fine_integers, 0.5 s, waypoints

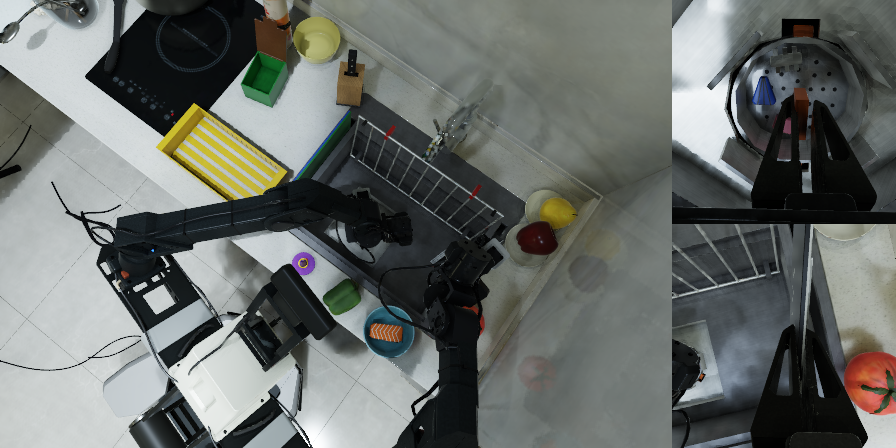R 487 -129 380, 61 0 -79, -1 -100 -1, 3. L 422 88 91, 18 20 -96, 86 -51 6, 7. Camera 218 -44 1320, 12 15 -98, 78 -62 0
48745,-12873,37964,-29644,156,-10182,296,42207,8802,9077,-26309,-15035,-4021,696

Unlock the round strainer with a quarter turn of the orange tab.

48727,-12903,37964,-29658,165,-10177,0,42280,8762,8782,-26265,-15192,-4055,3890
